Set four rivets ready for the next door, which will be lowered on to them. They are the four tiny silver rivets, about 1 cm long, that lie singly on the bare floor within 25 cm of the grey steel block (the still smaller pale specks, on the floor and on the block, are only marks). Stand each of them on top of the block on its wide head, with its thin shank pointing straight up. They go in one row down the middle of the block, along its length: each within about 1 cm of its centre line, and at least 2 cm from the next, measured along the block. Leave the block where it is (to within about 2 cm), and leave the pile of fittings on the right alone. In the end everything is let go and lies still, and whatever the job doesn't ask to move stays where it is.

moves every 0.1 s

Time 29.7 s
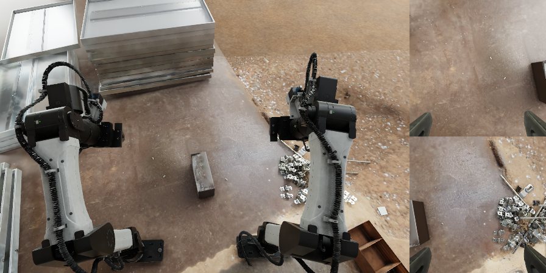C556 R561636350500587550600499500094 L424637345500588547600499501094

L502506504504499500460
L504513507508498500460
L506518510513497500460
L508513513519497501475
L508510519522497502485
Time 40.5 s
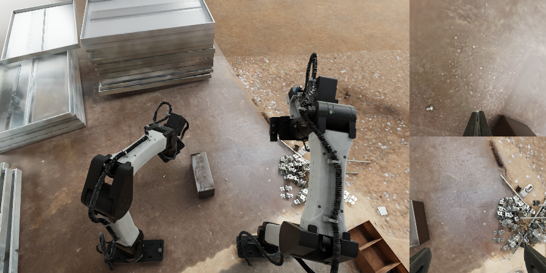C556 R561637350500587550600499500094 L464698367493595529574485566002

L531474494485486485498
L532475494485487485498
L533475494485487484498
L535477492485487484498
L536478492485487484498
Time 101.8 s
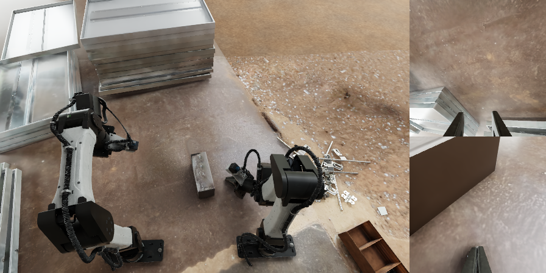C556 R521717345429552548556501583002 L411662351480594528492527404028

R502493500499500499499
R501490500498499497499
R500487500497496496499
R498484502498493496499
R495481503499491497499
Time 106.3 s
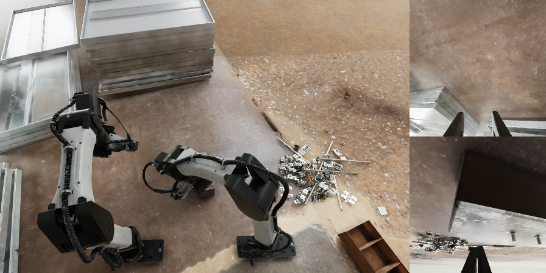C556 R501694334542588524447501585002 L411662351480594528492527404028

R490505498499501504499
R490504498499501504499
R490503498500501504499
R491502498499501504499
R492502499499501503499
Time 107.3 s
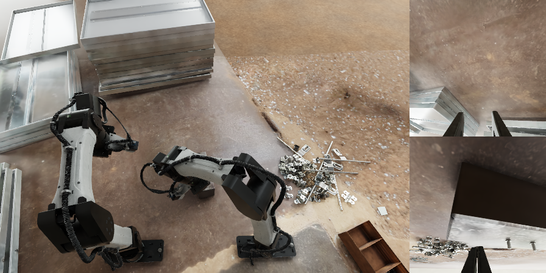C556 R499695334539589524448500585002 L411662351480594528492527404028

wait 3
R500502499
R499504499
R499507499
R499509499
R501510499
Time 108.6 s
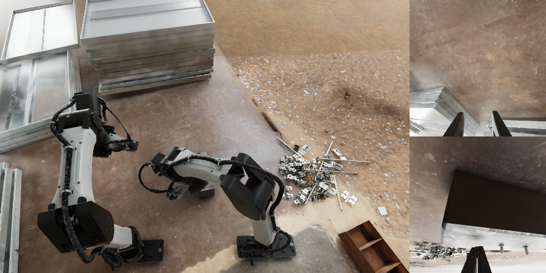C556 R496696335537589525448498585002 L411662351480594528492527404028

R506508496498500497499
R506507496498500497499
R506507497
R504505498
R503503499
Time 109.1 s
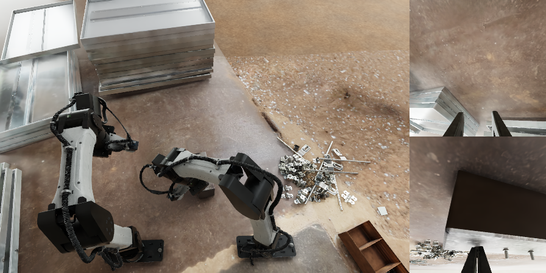C556 R497698334539589524448499585002 L411662351480594528492527404028

R502503499
R502501499500500499514
R501499499500500499507
R501498499500500499511
R500495500500500500505
R501491500500500500510
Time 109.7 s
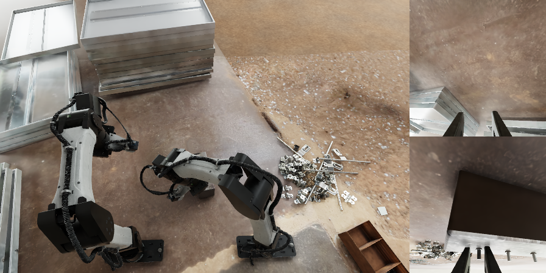C556 R498698334539589524448500585016 L411662351480594528492527404028

R502487501500501500506
R508478503501503502500
R514469505502506503500
R527459509503508505510
R539449513504510506510
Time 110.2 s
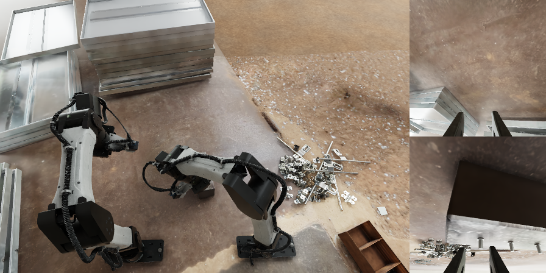C556 R501694335538590523453498588027 L411662351480594528492527404028

R545449514504509506505
R547456510502506504500
R542467506500503501500
R541470505500502501500
R542470506500502501500
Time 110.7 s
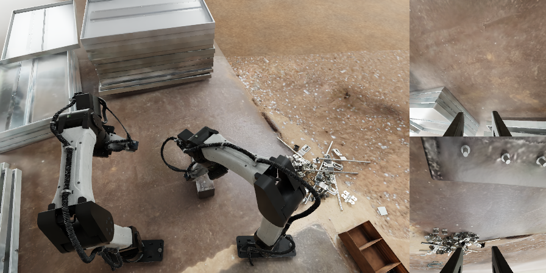C556 R516683342535591522465491593029 L411662351480594528492527404028

R540470506501501502500
R541470506501501502500
R542471506501501502500
R539473505501501502500
R540473505501501503500
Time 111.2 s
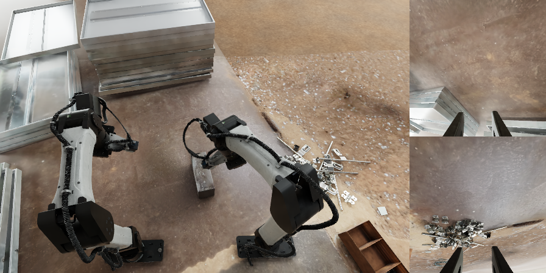C556 R531676347534592520474489596029 L411662351480594528492527404028

R539472506502501503500
R536471506502500503500
R536469508504500504500
R536467511505500505500
R534466511506500505500
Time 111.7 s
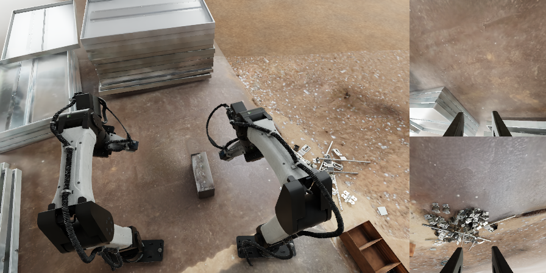C556 R547672351533593517482489598029 L411662351480594528492527404028

R530467511506500504500
R524469509506499504500
R521472507506499504500
R518475505505499503500
R515477504505500503500
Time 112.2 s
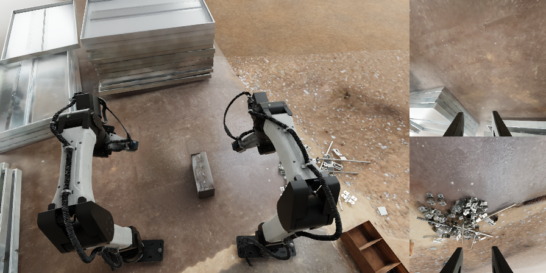C556 R556668355530594517487486598029 L411662351480594528492527404028

R512477504505500503500
R511479504505500503500
R510480503505500502500
R508482502504500502500
R508482503504500502500
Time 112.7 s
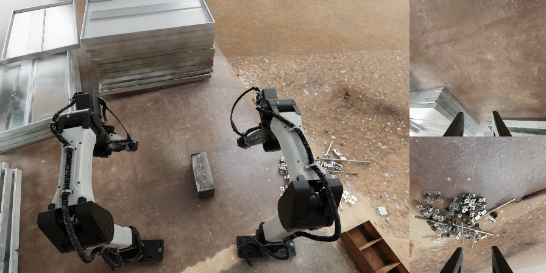C556 R560666356528594519491483598029 L411662351480594528492527404028

R509482504504501502500
R507483503504500501500
R505486502503499501500
R502487501
R502487501
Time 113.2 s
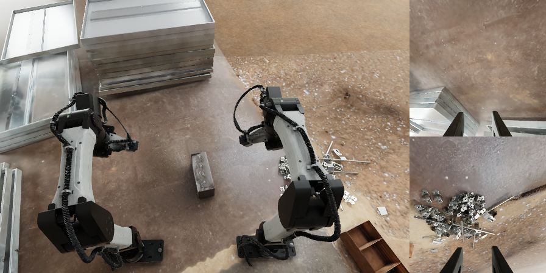C556 R561665357527594519493482598029 L411662351480594528492527404028

R503487501
R503487501
R502488500
R501492499
R500495498
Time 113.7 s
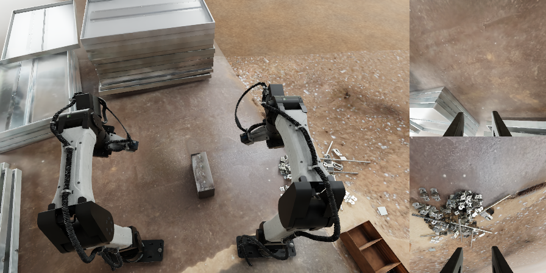C556 R562662357526594521492481598029 L411662351480594528492527404028

R500496498
R500496499
R500496500
R500496500
R500497500
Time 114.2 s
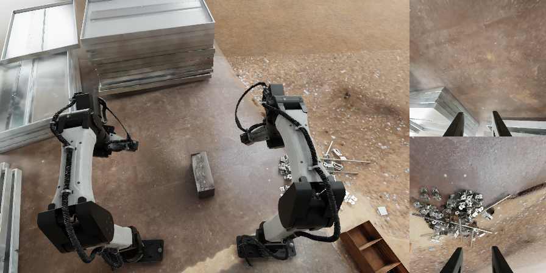C556 R562662357526594521492481598029 L411662351480594528492527404028

R500498500
hold
hold
hold
hold
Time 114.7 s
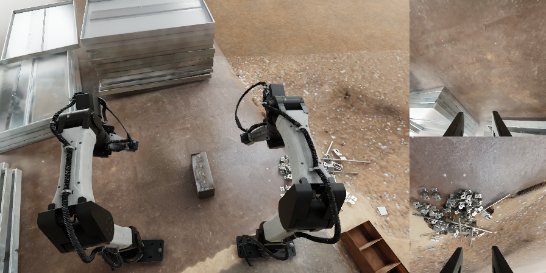C556 R562661357526594522492480598029 L411662351480594528492527404028

hold
hold
hold
hold
hold
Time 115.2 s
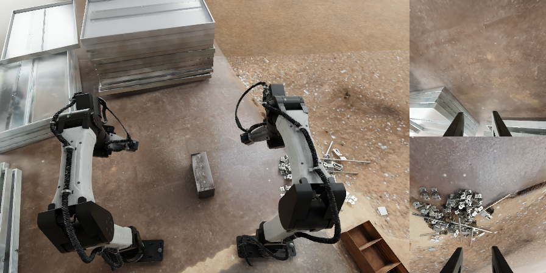C556 R562661357526594522492480598029 L411662351480594528492527404028

hold
hold
hold
hold
hold
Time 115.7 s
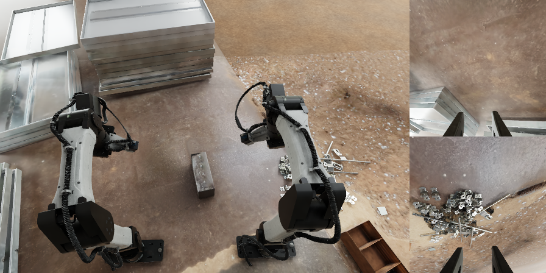C556 R562661357526594522492480598029 L411662351480594528492527404028

done
